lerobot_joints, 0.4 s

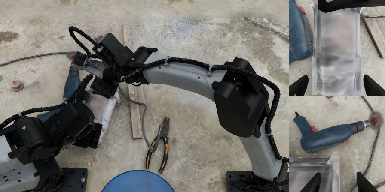R joints 58 126 103 -28 -10 -14, 282 193 118, 18 62 -76, 96 -26 1, 57. L joints -52 37 28 -56 -19 -33, 142 217 101, 51 -12 -85, -25 -97 -1, 92. Camera -107 26 775, 47 2 -88, 2 -100 -1
{"right_j1.pos": 57.6, "right_j2.pos": 126.1, "right_j3.pos": 102.7, "right_j4.pos": -27.5, "right_j5.pos": -10.5, "right_j6.pos": -13.7, "right_grip.pos": 61, "left_j1.pos": -52.0, "left_j2.pos": 36.9, "left_j3.pos": 27.9, "left_j4.pos": -55.5, "left_j5.pos": -19.0, "left_j6.pos": -32.8, "left_grip.pos": 98}

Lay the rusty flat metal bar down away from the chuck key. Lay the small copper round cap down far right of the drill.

{"right_j1.pos": 58.4, "right_j2.pos": 125.2, "right_j3.pos": 113.8, "right_j4.pos": -40.4, "right_j5.pos": -8.0, "right_j6.pos": -10.8, "right_grip.pos": 61, "left_j1.pos": -50.4, "left_j2.pos": 38.3, "left_j3.pos": 41.5, "left_j4.pos": -66.8, "left_j5.pos": -20.9, "left_j6.pos": -34.4, "left_grip.pos": 100}
